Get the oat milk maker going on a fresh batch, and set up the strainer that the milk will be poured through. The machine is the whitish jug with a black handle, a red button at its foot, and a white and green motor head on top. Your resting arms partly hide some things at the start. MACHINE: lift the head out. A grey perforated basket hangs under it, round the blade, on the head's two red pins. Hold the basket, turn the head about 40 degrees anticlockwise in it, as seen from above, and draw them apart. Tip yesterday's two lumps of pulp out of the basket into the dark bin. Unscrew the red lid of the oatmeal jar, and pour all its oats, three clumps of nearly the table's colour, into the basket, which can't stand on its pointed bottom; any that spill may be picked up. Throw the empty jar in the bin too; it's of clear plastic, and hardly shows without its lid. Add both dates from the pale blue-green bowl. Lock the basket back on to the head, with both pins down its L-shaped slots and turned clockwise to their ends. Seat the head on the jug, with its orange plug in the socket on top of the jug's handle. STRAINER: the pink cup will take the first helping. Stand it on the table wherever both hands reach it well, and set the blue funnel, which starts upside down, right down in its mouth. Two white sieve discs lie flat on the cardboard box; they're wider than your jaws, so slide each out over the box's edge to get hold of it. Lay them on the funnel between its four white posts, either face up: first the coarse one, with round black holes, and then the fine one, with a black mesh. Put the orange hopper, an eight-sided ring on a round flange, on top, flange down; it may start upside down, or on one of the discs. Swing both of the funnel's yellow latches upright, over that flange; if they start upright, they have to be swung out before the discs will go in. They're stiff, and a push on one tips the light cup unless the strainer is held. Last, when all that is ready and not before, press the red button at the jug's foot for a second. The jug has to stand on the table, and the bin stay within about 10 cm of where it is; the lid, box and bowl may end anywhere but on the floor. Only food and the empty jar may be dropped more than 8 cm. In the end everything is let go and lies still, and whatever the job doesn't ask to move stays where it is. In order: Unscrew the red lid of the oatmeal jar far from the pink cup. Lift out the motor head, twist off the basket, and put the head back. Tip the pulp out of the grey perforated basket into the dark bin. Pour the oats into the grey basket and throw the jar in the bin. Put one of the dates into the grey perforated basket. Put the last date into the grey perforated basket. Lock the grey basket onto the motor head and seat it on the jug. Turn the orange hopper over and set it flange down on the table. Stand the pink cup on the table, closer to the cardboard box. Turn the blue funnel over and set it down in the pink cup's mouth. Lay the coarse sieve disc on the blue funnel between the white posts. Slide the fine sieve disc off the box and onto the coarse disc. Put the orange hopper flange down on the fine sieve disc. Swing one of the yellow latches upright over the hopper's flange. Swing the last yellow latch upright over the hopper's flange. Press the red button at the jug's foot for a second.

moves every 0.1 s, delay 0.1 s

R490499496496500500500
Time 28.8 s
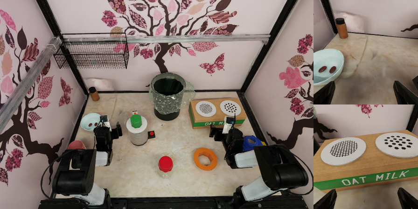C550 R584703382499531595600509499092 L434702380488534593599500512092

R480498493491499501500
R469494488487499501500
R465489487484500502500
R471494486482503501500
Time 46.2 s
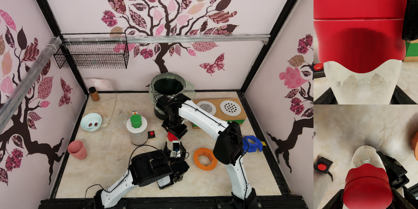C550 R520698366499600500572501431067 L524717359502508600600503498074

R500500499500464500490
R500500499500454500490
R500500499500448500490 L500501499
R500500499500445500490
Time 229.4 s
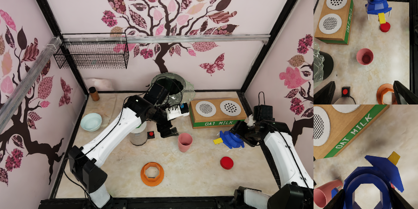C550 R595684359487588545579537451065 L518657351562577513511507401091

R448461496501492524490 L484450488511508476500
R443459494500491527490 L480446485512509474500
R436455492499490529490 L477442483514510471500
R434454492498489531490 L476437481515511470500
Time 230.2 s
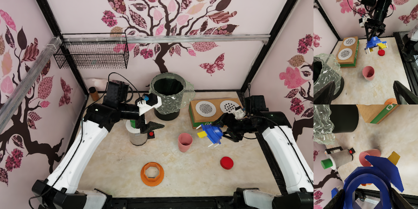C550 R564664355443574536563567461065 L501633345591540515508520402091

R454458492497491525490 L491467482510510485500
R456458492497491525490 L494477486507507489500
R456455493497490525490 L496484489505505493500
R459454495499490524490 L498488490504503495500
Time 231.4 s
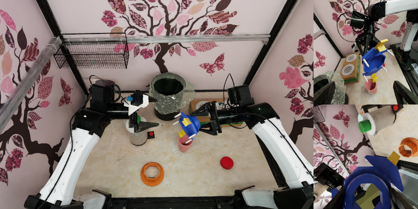C550 R535642350409540512532585459065 L497623340597523510503530404091

R483465494502491515490 L500502501
R485467494503492513490
R486469495503492512490
R487469494503492512490
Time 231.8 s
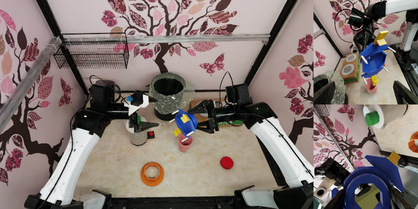C550 R531638350406533508527587458065 L497623340597523510503529404091

R487469494503492512490
R488470494504492511490
R489472494504492510490
R492475495504493509490
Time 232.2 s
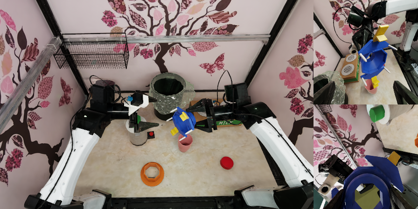C550 R529635350404529506524587458065 L497623340597523510503529404091

R494476495505494508490
R494477495505494508490
R495478494505494507490
R495478494505494507490
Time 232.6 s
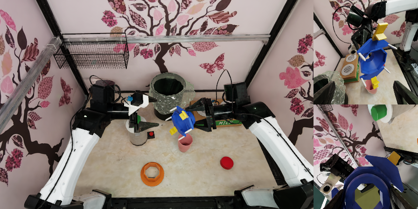C550 R528634350404527505523588458065 L497623340597523510503529404091

R496481494504495506490
R497488496503496504490
R498495497501497502490
R499498499
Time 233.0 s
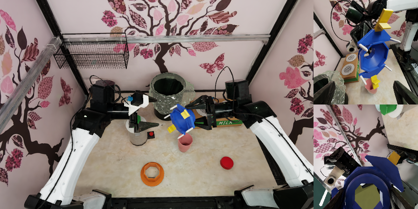C550 R527629348402522502520590462065 L497623340597523510503529404091

hold
hold
R501502500
R501502500
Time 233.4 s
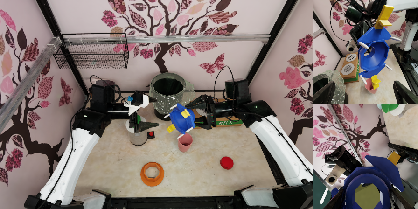C550 R527628348402521501519591462065 L497623340597523510503529404091

R501502500
R501502500
hold
hold
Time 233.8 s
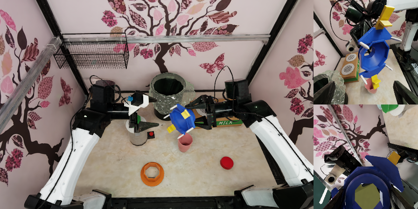C550 R527628348402521500520591463065 L497623340597523510503529404091

hold
hold
hold
L505501502500501499460
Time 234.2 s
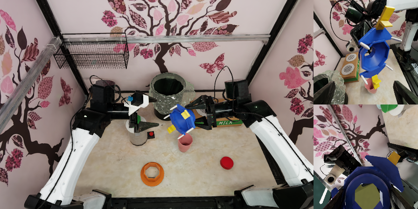C550 R527629348402522500520590462065 L497623340597523510503529404091

L511502503500501499460
L520503507501501498463
L527502509502500498484
L528501512503499498492
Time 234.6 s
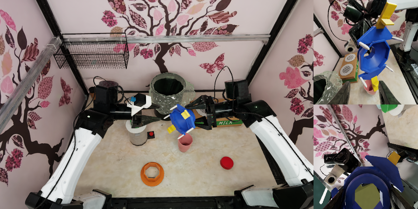C550 R527629348402522500520590462065 L500625341597523509502528404041

L527499513503498498500
L524498512503498498500
L522497510503498498500
L516497508502498498500
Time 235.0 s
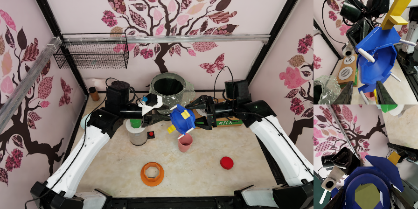C550 R527629348402522500520590462065 L509627343597523508501528404037

L513497507502498498500
L511497506502498498500
L512498505
L512498504
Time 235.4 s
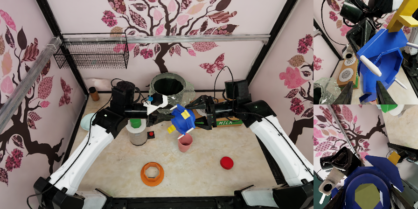C550 R527629348402522500520590462065 L513627344597522509502529404037

L509498504
L509498504
L509498504
L509498504
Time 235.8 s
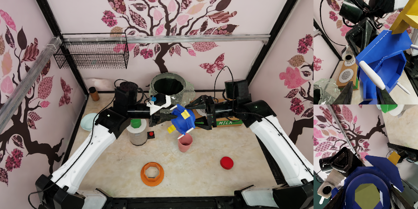C550 R527629348402522500520590462065 L515628344597522510503529404037

L507497503
L505497503
L504495502
L503495502
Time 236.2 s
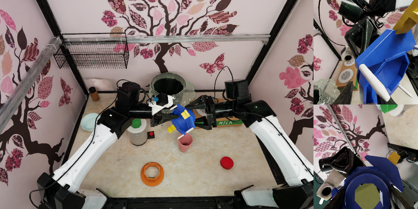C550 R527629348402522500520590462065 L516628345597522510503529404037

L503496502
L503496502
L503496501
L502497501
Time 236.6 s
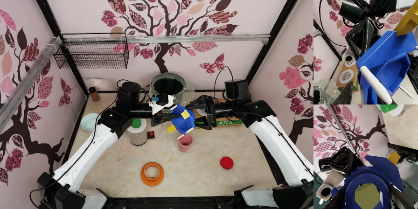C550 R527629348402522500520590462065 L517628345597522510503530405037

L501497500
L500498500
hold
hold
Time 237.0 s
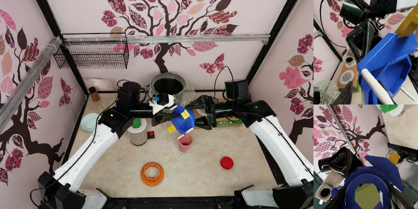C550 R527629348402522500520590462065 L517628345597521510504530405037

L500499500500500500464
L500499500500500500464
L500499500500500500485
L500499500500500500493
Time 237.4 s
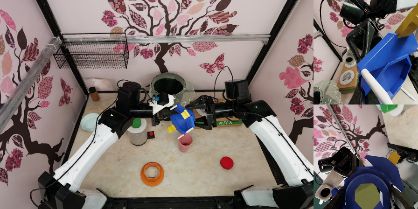C550 R527629348402522501520590462065 L517628345597521510504530405008

L500499500500500500493
L500499500500500500493
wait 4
R500500500500500500527
R500500500500500500528
R500500500500500500524
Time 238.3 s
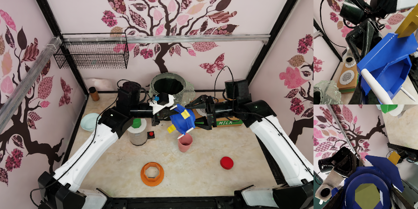C550 R527628348402522501520591463078 L517628345597521510504530405008

L499496498
R500502500 L499494497
R500502499 L499494497
R500502500 L499494497
R500502500 L499494497
R500502500 L499494497
R507501500 L499494498
R514499500 L499494498
R526499502499502499500 L499494498
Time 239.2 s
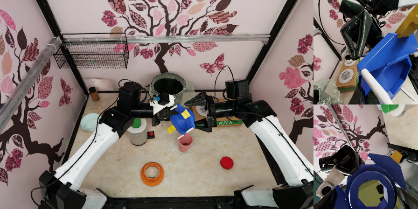C550 R528628348402522501520591463091 L517629346597522511504529404008

R534499504499503498500 L499495498
R538508507497506496500 L500501498498499501493
R537516508496508495500 L501507499493498504493
R533526510494510493500 L502515500487495507493
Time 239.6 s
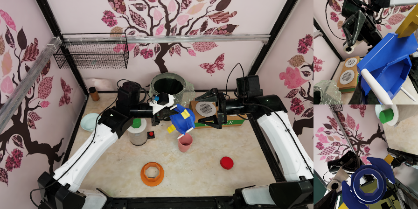C550 R539627353403524509519591462091 L517627345597521511504530405008

R530529514494512492500 L502522502482493510493
R523529513494511492500 L501527504482492511493
R524534517494513491500 L501533507480491512493
R526534520494515490500 L503538511478490513493
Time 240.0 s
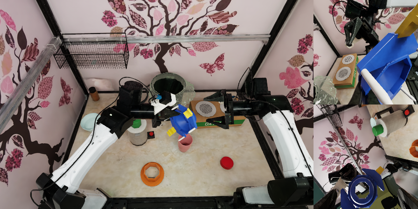C550 R548633358406529519519588457091 L518627343596527512506521403008

R526531520496515490500 L504539512478491513493
R527529521496516490500 L504540513478491513493
R528530521496517490500 L503540513478490514493
R527528520496516490500 L503537511479491513493
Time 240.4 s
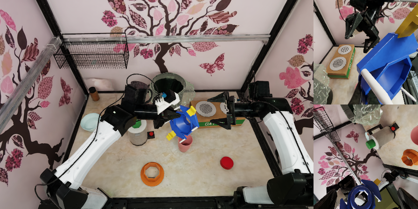C550 R556642364412538530519585450091 L519633345592537513512507401008

R529528521497517490500 L503538511479491513493
R531528522497518489500 L503540511479490513493
R530528520497518490500 L503539510480491513493
R531529521496518490500 L503539510479491513493
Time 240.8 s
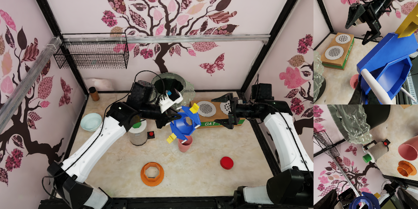C550 R565651371422546542518581445091 L521638347587547514519493402008

R532529522497519490500 L503539511479491513493
R531527521497518490500 L502538510480491513493
R533530522497519490500 L502540509479491513493
R535531524496519490500 L502541508478491514493
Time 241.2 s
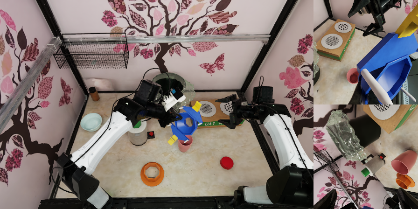C550 R573658377433553552516578440091 L523644351582556512527480406008

R534531523496519490500 L501539507479491513493
R535533524496519490500 L501540507479491514493
R536535524495520490500 L500542506479490514493
R535534522495519491500 L501540505480491513493
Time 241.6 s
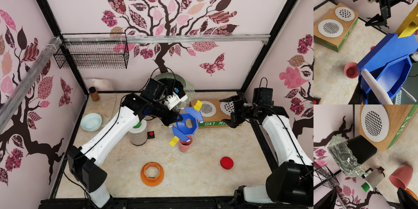C550 R582665383446560560513576436091 L525650354576564509536469412008

R537534522495520491500 L500542504479491514493
R538535522496521490500 L500543504478491514493
R537533520496520490500 L500540504479491513493
R538534521496521490500 L499543503478491514493
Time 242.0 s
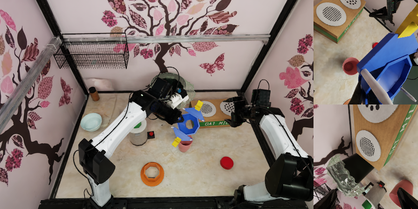C550 R591674389461566565508573432091 L527656357570571505546460421008

R540534522496521490500 L498544502478491515493
R538532519497520491500 L498541500479492514493
R539534518497521490500 L497543499478491515493
R540534518497522490500 L496545498477490515493
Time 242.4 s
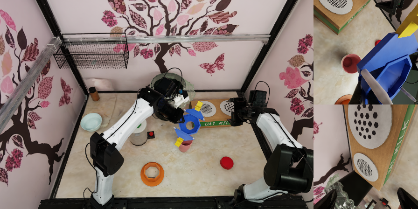C550 R599682395477570568503570429091 L529663360564577499555453431008

R538531517497521490500 L496542497478491514493
R536530515497519491500 L496548497476490515493
R532526512497517491500 L496548496476490516493
R526520507498514493500 L495543495479492514493
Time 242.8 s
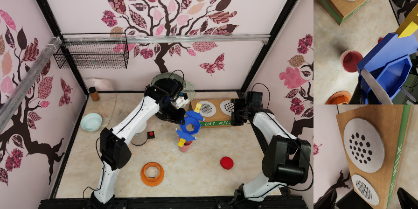C550 R608690400493572569497569427091 L531670363559581493565448444008

R519514503498511495500 L493541493481493513493
R514508500499508496500 L491537490482494512493
R511507498499506497500 L492534491484495511493
R509508497498505497500 L493533492485496510493
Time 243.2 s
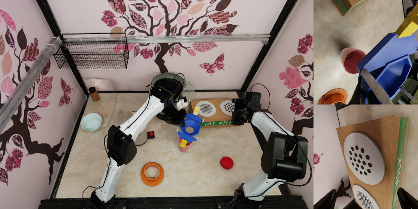C550 R612692402500572569495569428091 L532677364554583487571447454008

R508509496498504498500 L492532492487497510493
R508510496497504498500 L492530491487497509493
R506509496497504499500 L492529491488498509493
R505507497498503499500 L492529491488498509493
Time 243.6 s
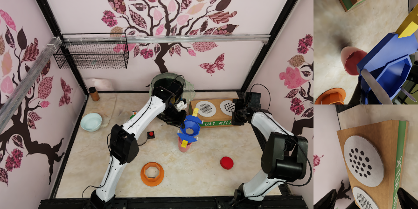C550 R613693401502573569494569428091 L532681364552584485574447459008

R503505497 L492531491488498509493
R502503498 L492528491489498508493
L492525490490499508493
L492524490490500507493
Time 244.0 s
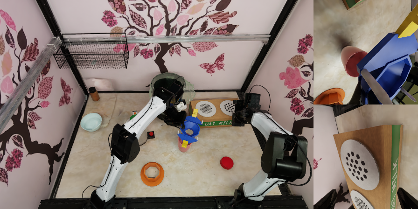C550 R614695401505574567493568427091 L532683365551584484576447462008

L491524490491500507493
L492523490491500507493
L492524490491500507493
L492522491491500507493
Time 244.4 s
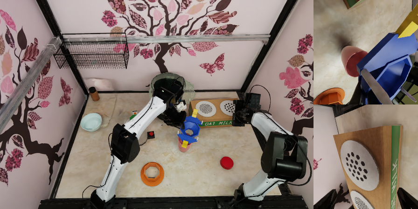C550 R614695400505574567493567427091 L532684364551585483576447463008

L493517492493500506493
L495509494495500503493
L497501496
L499497499
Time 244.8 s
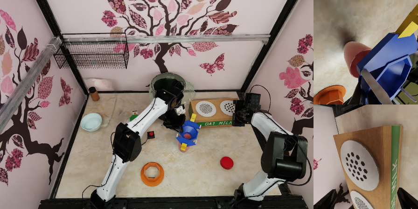C550 R614695400505574567493567427091 L531689363546586477579449466008

L500495500
L501495500
L501495500
L502495500
L501495500
L501495500
L501495500
L502495500
L501495500
L501495500
L501496501
L501496500
L500496500
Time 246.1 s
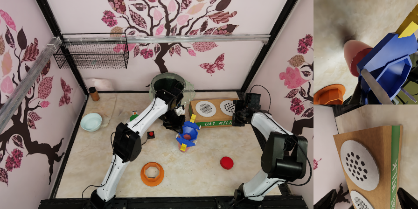C550 R614695400505574567493567427091 L531690362546586476579448467008

L500496500
L500497500
hold
hold
hold
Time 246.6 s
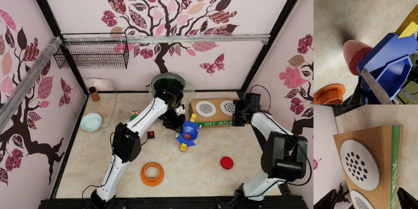C550 R614695401504574567493567427091 L531688362546585477579448466008

hold
R500504502 L499505501500499501493
R501508504 L497508501499499502493
R502517507 L496514501498499502493
R503523509 L495518502498498502493
R503526508 L496521501
R503526505 L497519502
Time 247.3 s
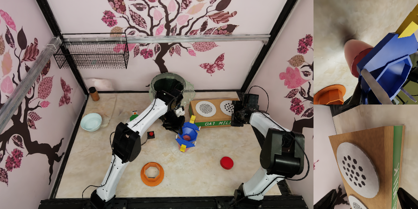C550 R614699403504574567493567426091 L530692362545586475579449467008

R502520501 L499510504
R502518499 L500508505
R501516498 L500509504
R500516497 L498510502
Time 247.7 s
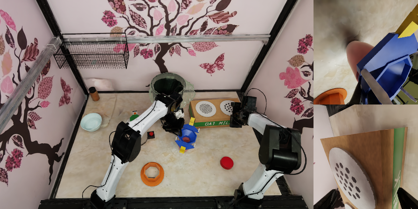C550 R615704405504573568493568427091 L530696362545586475579449467008

R500517496 L498510502
R500516496 L499507503
R500516496 L498507502
R499516495 L498507501
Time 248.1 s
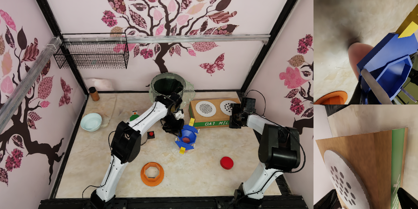C550 R615707405504573568493568427091 L530698362546586476579448467008

R499516495 L497507501
R499516495 L497507501
R500513495 L497507500
R499512494 L497507500
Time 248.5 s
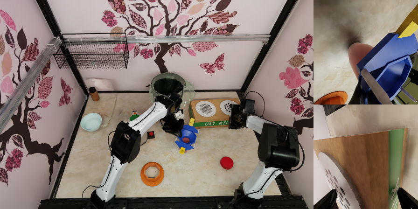C550 R615709405505573569493569428091 L530698362546585476579448467008

R499512494 L497507500
R499512494 L497507501
R499512494 L497506501
R499512494 L497506501
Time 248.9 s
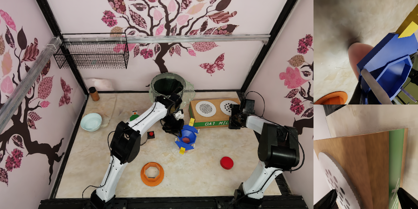C550 R615709405504573569493569428091 L530698362546585476579448467008

R499512494 L497506501
R499512494 L498506500
R499512494 L498506501
R499511494 L498506501
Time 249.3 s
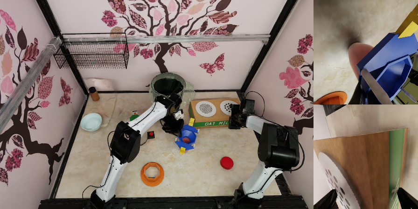C550 R615709405504573569493569428091 L530698362547585476579448468008

R499512494 L498506501
R499512494 L498506501
R499512494 L498506501
R499511494 L499505501
R499511494 L499505501
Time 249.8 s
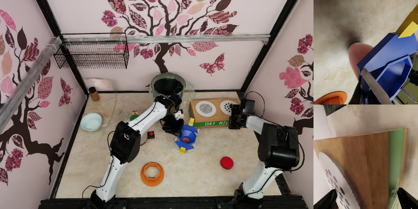C550 R615709405505572569493569428091 L530698362547585476579448468008

R499511494 L499505501
R499511494 L499505501
R499511494 L499505501
R499511494 L499505501
R499511494 L499505501
R499511494 L499504500
R499511494 L499504500
R499511494 L499504500
R499511491 L499504500500500502521
R500511488 L499504500500500501521
R500511483 L500503500499500501517
R500511478497501500500 L502494499
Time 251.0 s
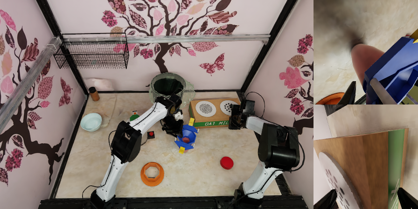C550 R615709405504571570493570429091 L530701363545586476580449468028

R500511473496501500500 L499487500
R500511469494501500500 L496482501
R500511467493501501500 L491473504501501499500
R500511467493501501500 L486465506
